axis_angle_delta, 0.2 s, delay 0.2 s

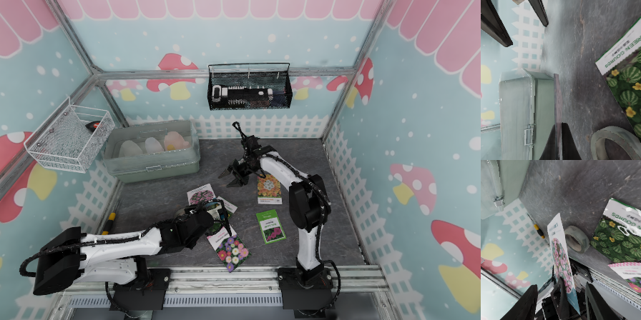R 340 2 171, -13 79 -59, -44 -58 -69, 49. L 244 90 148, 89 -8 -44, -45 -20 -87, 4. Camera -119 -58 889, 62 -1 -78, -1 -100 0

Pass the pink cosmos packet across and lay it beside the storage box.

right position: 1.8 1.0 0.9; rotation: 0.92 -0.34 0.19 12.6; gripper: 5.0
left position: 3.4 0.2 1.6; rotation: -0.77 -0.58 -0.26 9.7; gripper: 0.0
